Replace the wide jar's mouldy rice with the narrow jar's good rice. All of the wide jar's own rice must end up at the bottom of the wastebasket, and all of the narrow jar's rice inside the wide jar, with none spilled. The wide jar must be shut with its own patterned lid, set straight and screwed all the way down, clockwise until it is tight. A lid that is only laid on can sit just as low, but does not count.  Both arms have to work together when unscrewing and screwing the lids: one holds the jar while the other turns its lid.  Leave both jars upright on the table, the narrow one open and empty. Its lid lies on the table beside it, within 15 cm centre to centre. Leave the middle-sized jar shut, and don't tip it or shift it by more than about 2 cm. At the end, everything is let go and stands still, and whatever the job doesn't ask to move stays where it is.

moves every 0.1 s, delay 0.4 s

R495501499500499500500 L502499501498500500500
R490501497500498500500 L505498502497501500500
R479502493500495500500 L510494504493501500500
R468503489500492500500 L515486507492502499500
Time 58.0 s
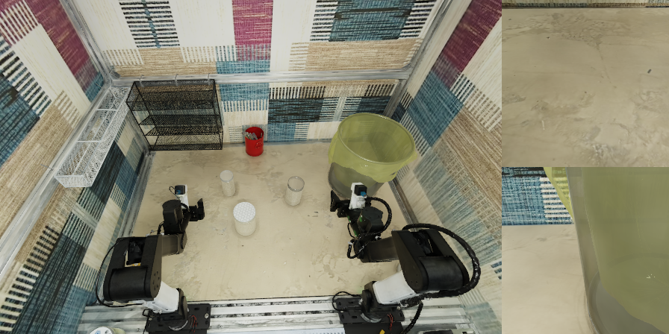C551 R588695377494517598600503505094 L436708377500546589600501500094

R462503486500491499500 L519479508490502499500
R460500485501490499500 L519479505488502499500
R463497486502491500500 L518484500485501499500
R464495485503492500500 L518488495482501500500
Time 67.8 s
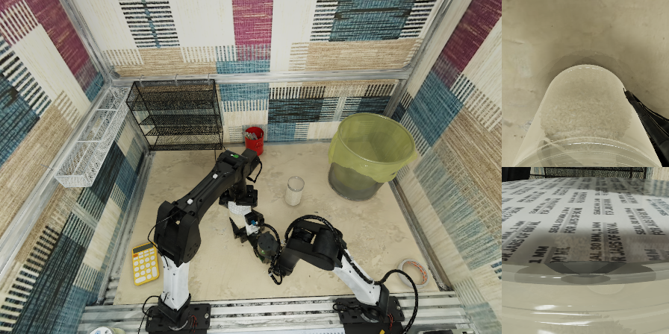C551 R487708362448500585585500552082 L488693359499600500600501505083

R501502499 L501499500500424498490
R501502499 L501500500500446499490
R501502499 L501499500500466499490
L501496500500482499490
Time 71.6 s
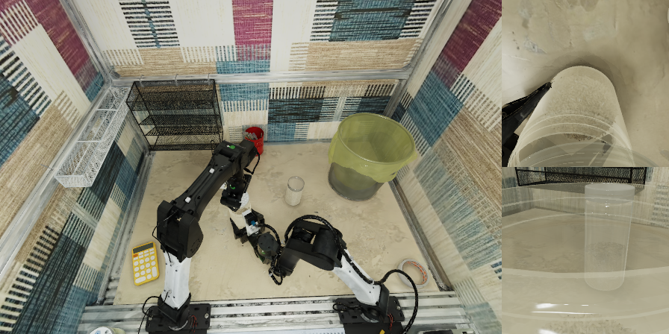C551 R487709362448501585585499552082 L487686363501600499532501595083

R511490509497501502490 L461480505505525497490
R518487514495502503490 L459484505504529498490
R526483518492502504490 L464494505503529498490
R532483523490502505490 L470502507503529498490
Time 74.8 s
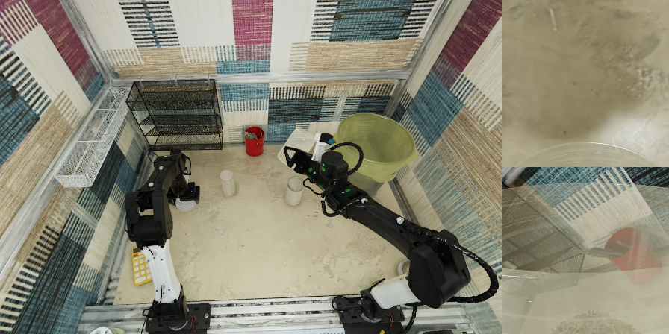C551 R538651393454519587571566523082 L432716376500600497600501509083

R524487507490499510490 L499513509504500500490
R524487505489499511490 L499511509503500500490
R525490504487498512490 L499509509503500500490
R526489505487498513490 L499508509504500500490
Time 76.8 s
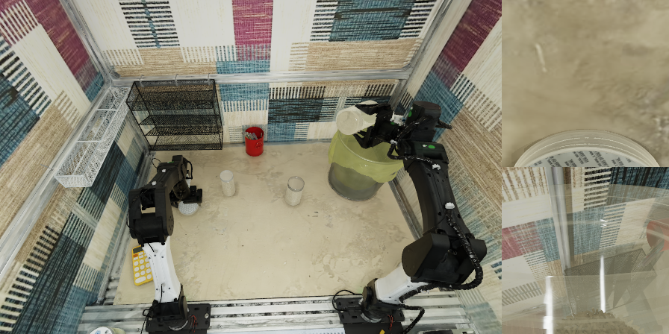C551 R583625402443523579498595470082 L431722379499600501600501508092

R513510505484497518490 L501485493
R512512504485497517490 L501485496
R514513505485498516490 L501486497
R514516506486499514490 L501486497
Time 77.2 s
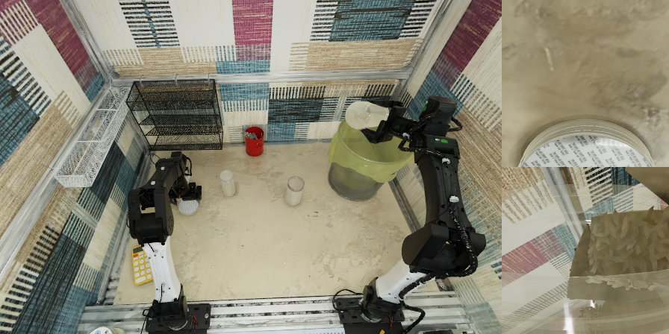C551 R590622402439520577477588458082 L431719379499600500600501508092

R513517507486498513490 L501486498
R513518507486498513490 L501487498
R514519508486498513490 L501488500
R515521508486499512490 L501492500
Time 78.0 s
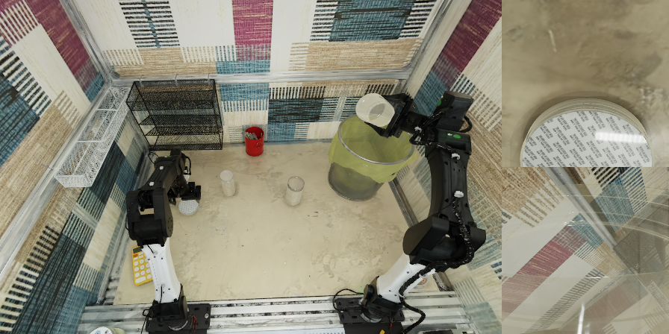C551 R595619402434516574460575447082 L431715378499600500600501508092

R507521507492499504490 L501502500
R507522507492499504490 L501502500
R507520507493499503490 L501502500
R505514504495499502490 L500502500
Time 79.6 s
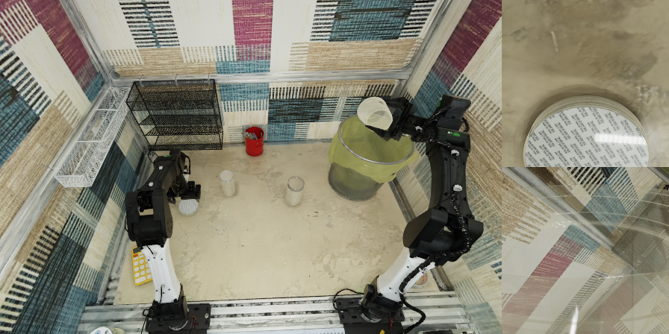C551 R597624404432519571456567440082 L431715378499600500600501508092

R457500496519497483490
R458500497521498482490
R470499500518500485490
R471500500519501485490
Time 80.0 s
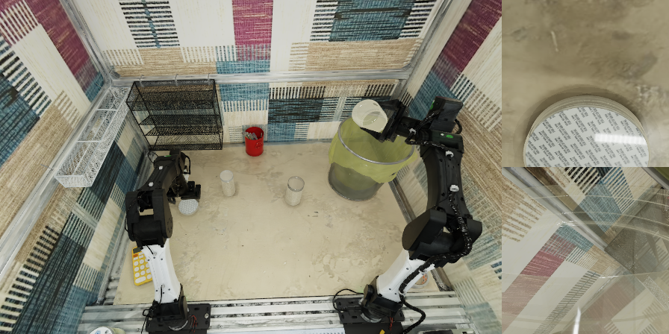C551 R590627404430519569463573442082 L431715378499600500600501508092

R470502500520501485490
R473503499518501487490
R469503498519500486490
R469503498521501486490
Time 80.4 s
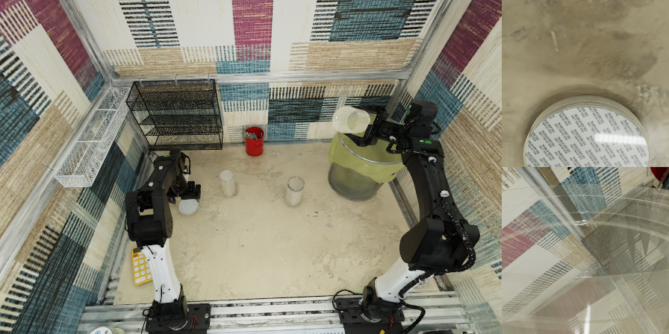C551 R577629403428519567477585452082 L431715378499600500600501508092

R472503497519501487490
R470504496520501487490
R470505497521501486490
R473505497520502488490
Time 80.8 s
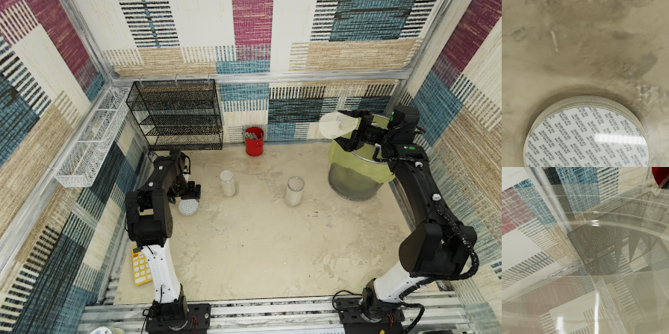C551 R566633401428518567490593464082 L431715378499600500600501508092

R470506496520501488490
R470507495521502487490
R473506495521502488490
R472506493521502488490
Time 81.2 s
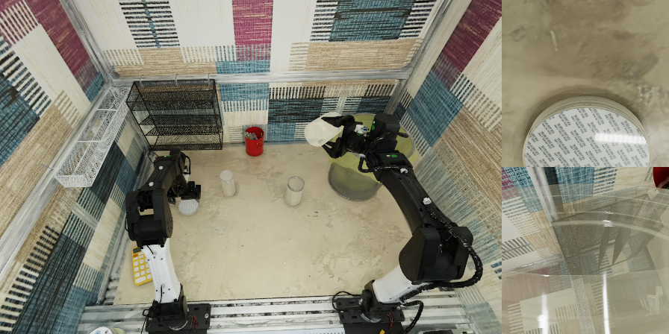C551 R554638399426517565503597477082 L431715378499600500600501508092

R472507494522502488490
R474505494521502489490
R472507493522502489490
R472508492523502489490
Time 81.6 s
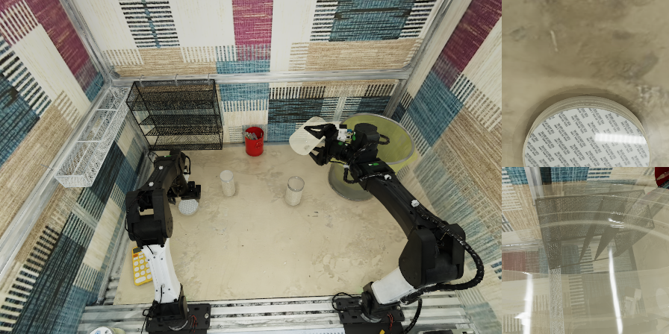C551 R543644397425517564515599492082 L431715378499600500600501508093

R474510493521503490490
R473512493521502490490
R473513494521503490490
R474516495519503490490
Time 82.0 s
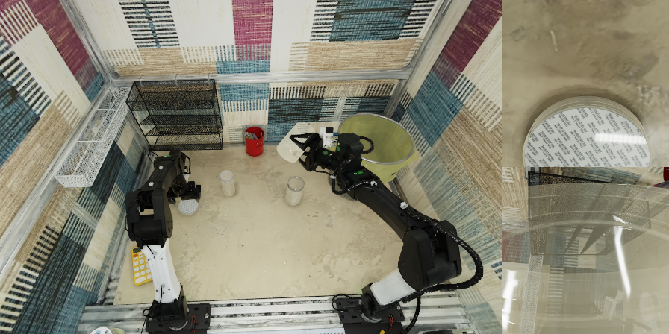C551 R532649393424515564526596509082 L431715378499600500600501508093

R472523495518503489490
R472525494519503489490
R474523494518503490490
R473524492518503490490
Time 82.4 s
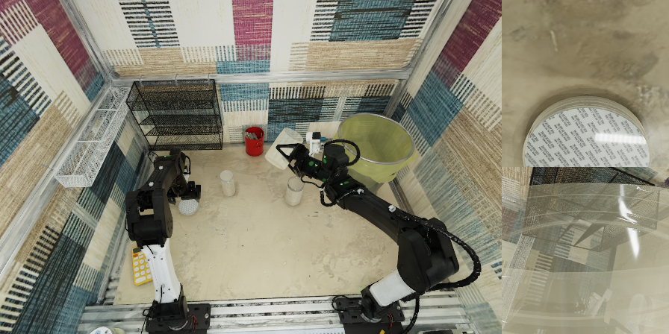C551 R521653388423511563535590527082 L431715378499600500600501508093

R473522491519503490490
R475521491519503490490
R474523490519503490490
R475524489519504490490
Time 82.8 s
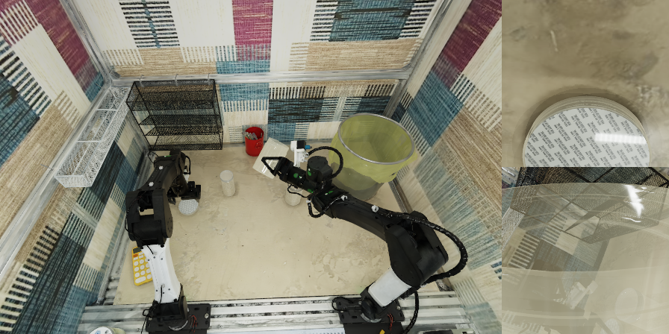C551 R511661385422511562543580541082 L431715378499600500600501508093

R476522489518504491490
R476524488518503490490
R476524487518503490490
R478523488518504491490
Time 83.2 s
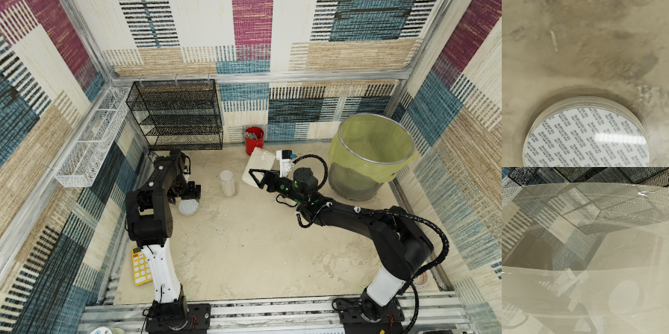C551 R500668380421509561550567555082 L431715378499600500600501508093

R478526486518504491490
R478527485518504491490
R480525486517504491490
R480526485517503491490
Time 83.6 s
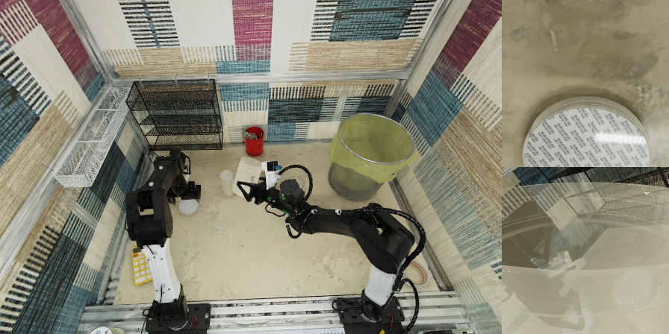C551 R490676375420507560555551566082 L431715378499600500600501508093

R479524484518503492490
R479522485518503493490
R478522485519503493490
R478519486519503494490
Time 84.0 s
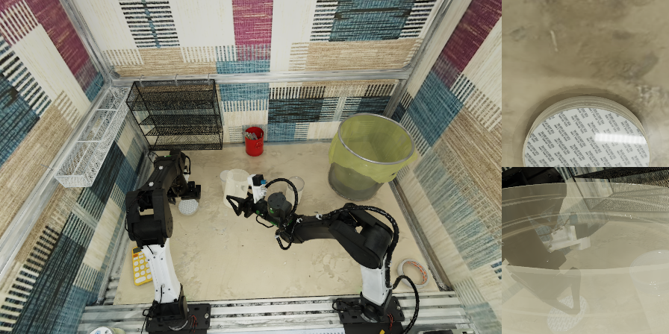C551 R482686369420507559558534574082 L431715378499600500600501508093

R480516488518504495490
R484519489516504496490
R488520492514504498490
R493517495511504499490
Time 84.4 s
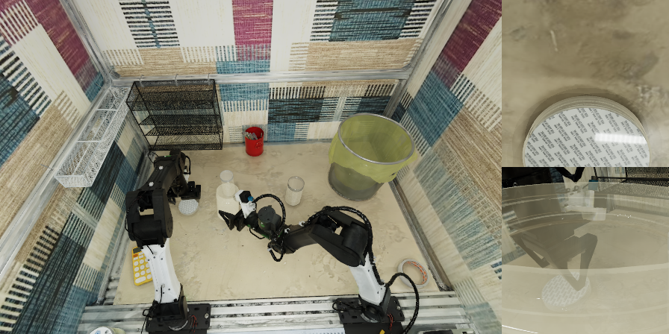C551 R474696362419507558558515580082 L431715378499600500600501508093

R498515499507504501490
R502510501504504503490
R502508502503504505490
R503509502501504504490
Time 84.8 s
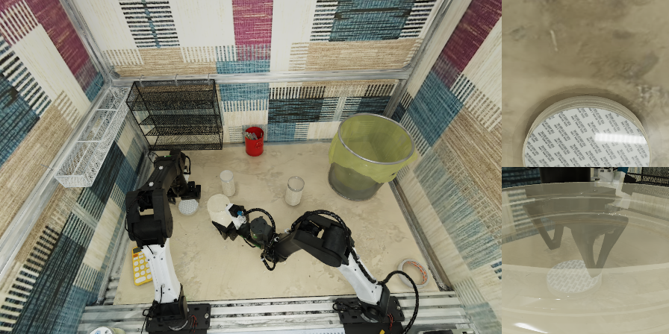C551 R468705358418506557557500582082 L431715378499600500600501508093

R503508502501504504490
R503507501500504503490
R503506501500504504490
R503508501500503503490
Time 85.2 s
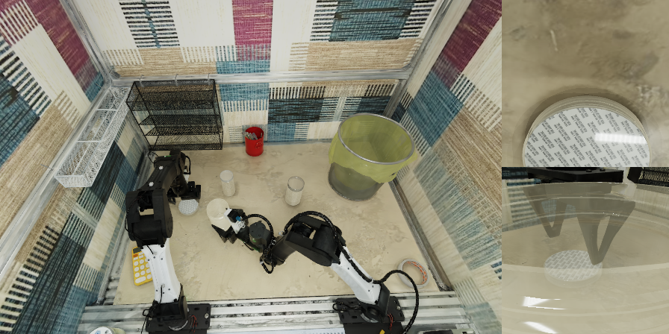C551 R467710358418504558558498582082 L431715378499600500600501508093

R503509500500503503490
R503508500500503503490
R503504500500503503490
R503502500500503503490
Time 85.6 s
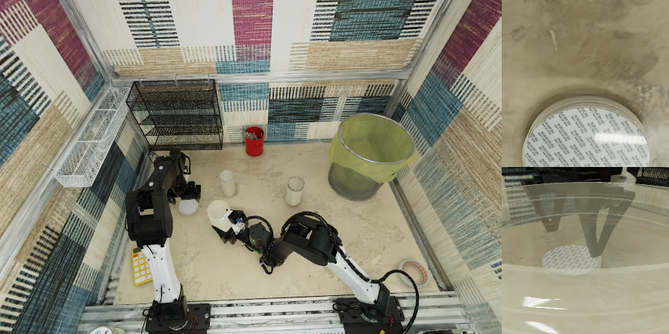C551 R468712359419503558558498581082 L431715378499600500600501508093

R503502500500503502490
R503502501500503502490
R503503500499503502490
R502502500499503502490
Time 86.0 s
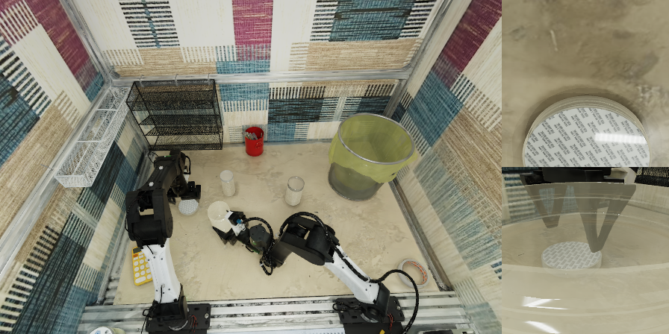C551 R468713359419502558558498581082 L431715378499600500600501508093

R501502500
R501502500
hold
hold
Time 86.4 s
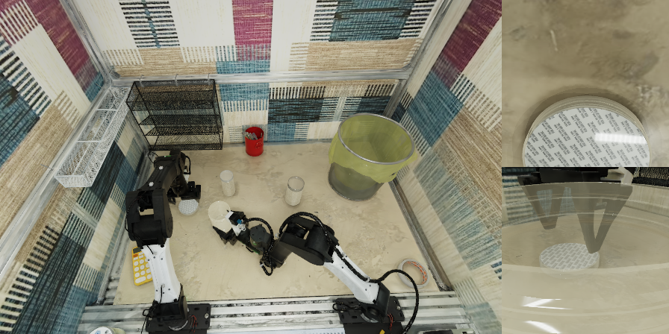C551 R468713359420501560560498580082 L431715378499600500600501508093

hold
hold
hold
hold
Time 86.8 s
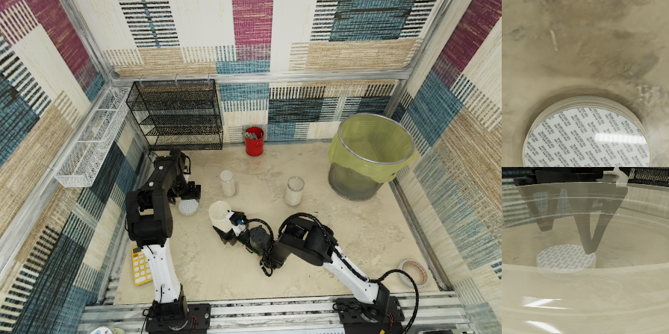C551 R468713359421500561561499579082 L431715378499600500600501508093

hold
hold
R500502499500499499514
R500501499500499499513
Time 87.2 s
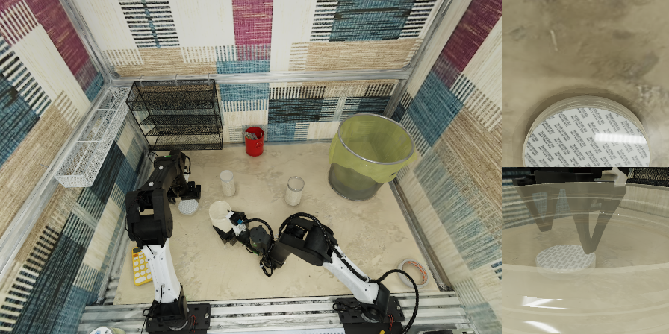C551 R468713359421500561561499579082 L431715378499600500600501508093

R500502499500499499512
hold
hold
hold
R502500498
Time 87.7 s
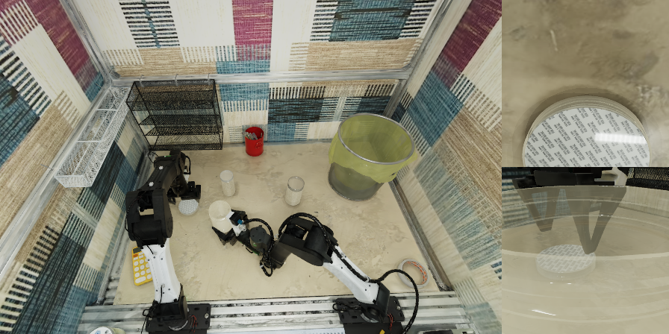C551 R468713359421500561561499579093 L431715378499600500600501508093

R504499496
R509496493499499498500
R512490490
R515477488499498498500
R516463486500497499500
R522459485500497499500
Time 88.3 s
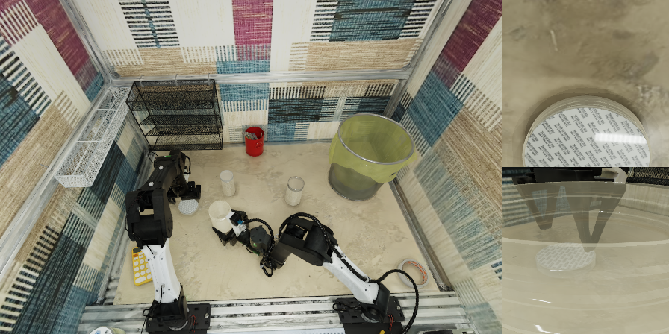C551 R469715358421503561561499579093 L431715378499600500600501508093

R527461485500497500500
R533473493499498499500
R536482501499499498500
R536486516499500498500
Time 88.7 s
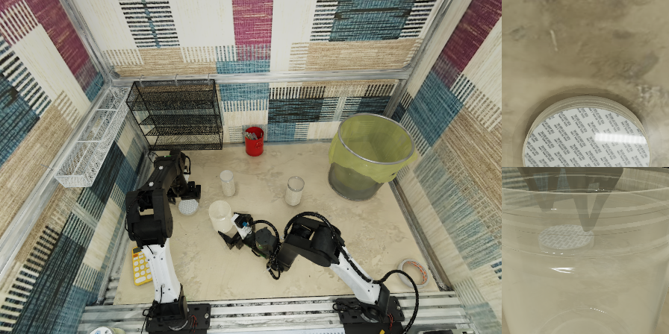C551 R476711354420508560560499580093 L431715378499600500600501508093

R535486526499502498500
R526485524
R519487526500500499500
R514489530500500499500
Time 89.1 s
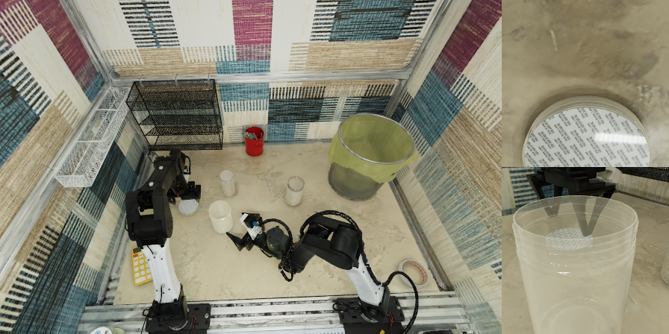C551 R486707352420512558559499581093 L431715378499600500600501508093

R510490528
R501485532501501500500
R495486531
R492489530502501499500
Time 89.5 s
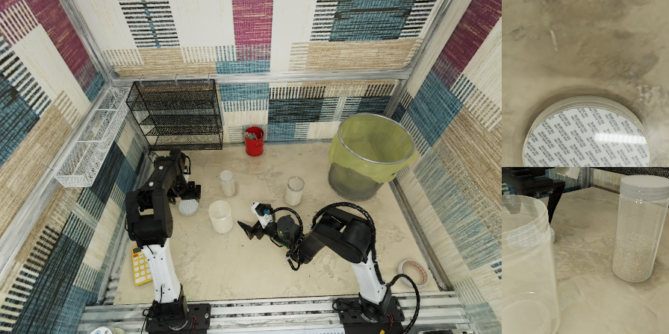C551 R494707362422516561562500579093 L431715378499600500600501508093

R494495524
R496504519499501497500
R497505516499501497500
R495502515
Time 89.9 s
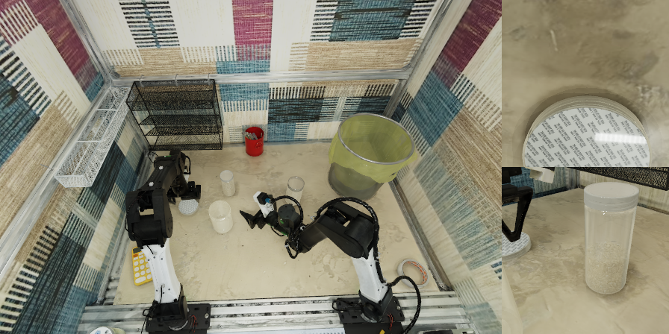C551 R494702373423513563564500577093 L431715378499600500600501508093

R495499514
R496498513
R497498512501501499500
R498498512
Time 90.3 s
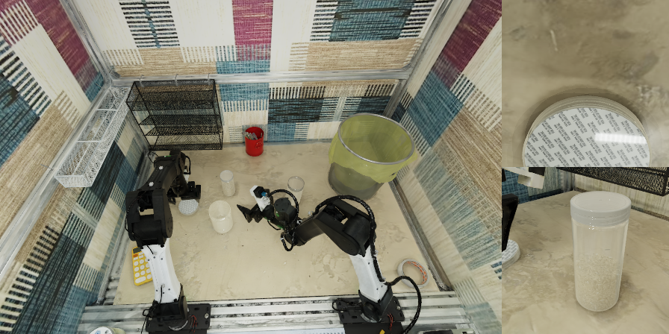C551 R492704377424515564564500577093 L431715378499600500600501508093

R498498512
R499498510
R500498507
R501498505
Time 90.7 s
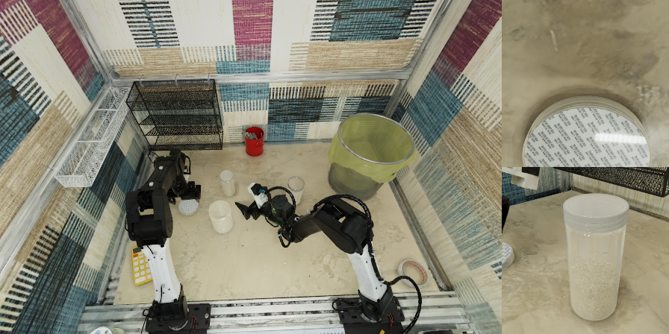C551 R490704380425516564565500576093 L431715378499600500600501508093

R501497505
R501497505
R501497505
R501497504
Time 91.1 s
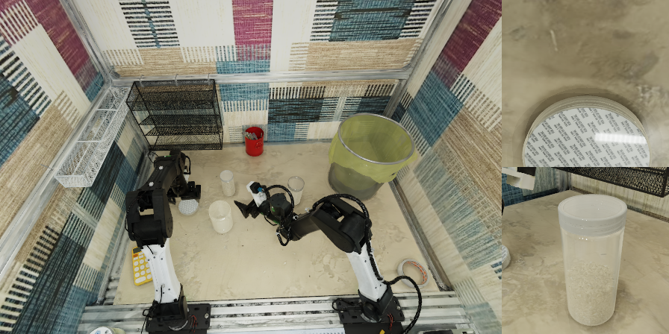C551 R490704381425516564565500576093 L431715378499600500600501508093

R501497503
hold
hold
hold
hold
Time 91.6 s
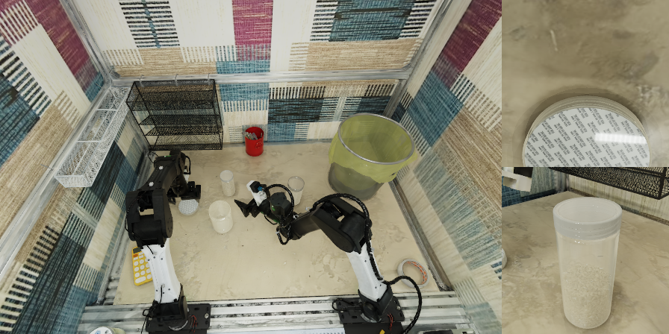C551 R490704382425516565565499576093 L431715378499600500600501508093

R497501503500500501491
R495504507501500501491
R490510514502499503494
R487516519503499504500
R480517521505499506500
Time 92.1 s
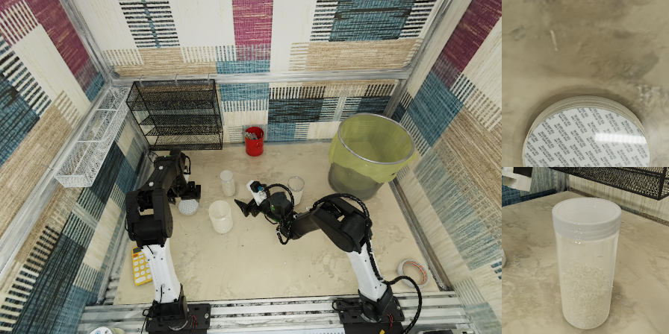C551 R490703383425516564565499576090 L431715378499600500600501508093

R474514520506498507500
R471506518507498508500
R472500518506498508500
R476496516505498507500
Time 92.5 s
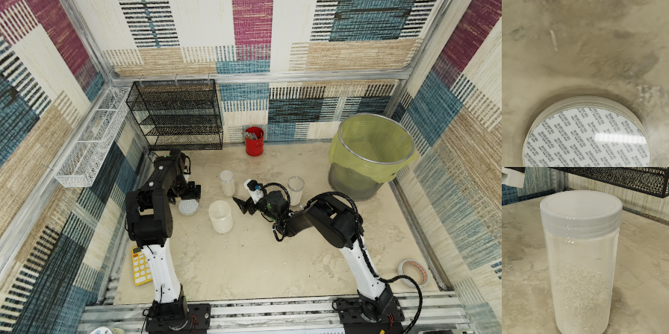C551 R486710389425514564565499576085 L431715378499600500600501508093

R478496513504497506500
R483498507502497504500
R487502504500498502500
R492505500
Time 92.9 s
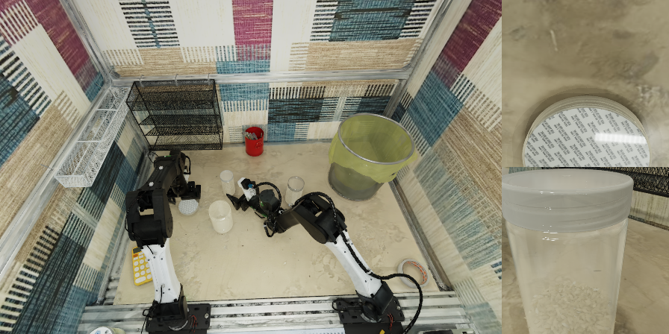C551 R478713397423505564564498577085 L431715378499600500600501508093

R495506498
R497507496 L503495501501500500479
R497507496 L505491502502499499479
R497507496 L510480504503498499488
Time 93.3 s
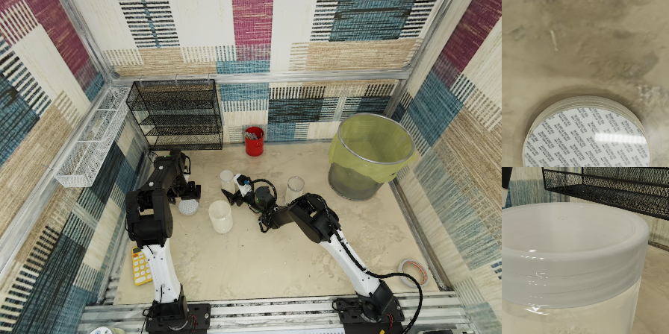C551 R474711400422500563563498578085 L431715378499600500600501508093

R497507496 L515469506505497498500
R497506496498499500460 L520456507506497498500
R497504496498499500460 L525447508508497497500
R497501497499499501460 L525443506508496497500
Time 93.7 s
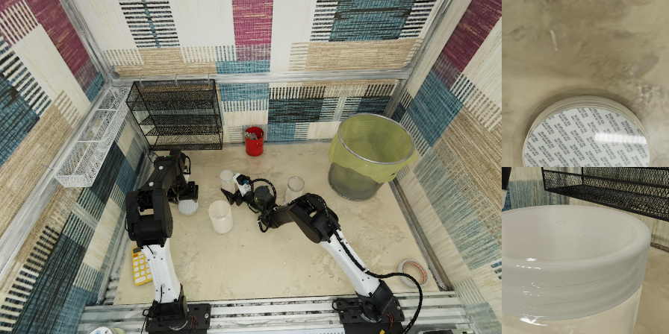C551 R473711400422500563563498578085 L431715378499600500600501509072

R499498499499500501460 L526441504509495497500
R499494499500500500460 L527442503509495497500
R499491499500500500460 L529444502508494496500
R499491499 L522454500506495497500
